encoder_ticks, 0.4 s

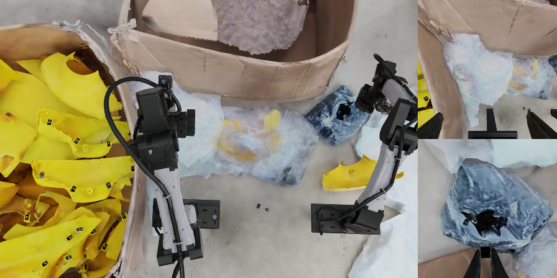R joints -15 156 108 -44 0 97, 446 -385 148, -3 2 -100, -92 39 4, 11. L joints 13 76 98 -85 7 11, 268 305 617, 48 -1 -88, 0 -100 1, 92. Camera 58 195 1504, 17 1 -99, 3 -100 0
1873,3824,3275,1545,2046,3156,11,2191,2912,3162,1082,2130,2175,92

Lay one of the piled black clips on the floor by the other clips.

1873,3804,3270,1542,2050,3151,6,2191,2912,3162,1082,2130,2175,92
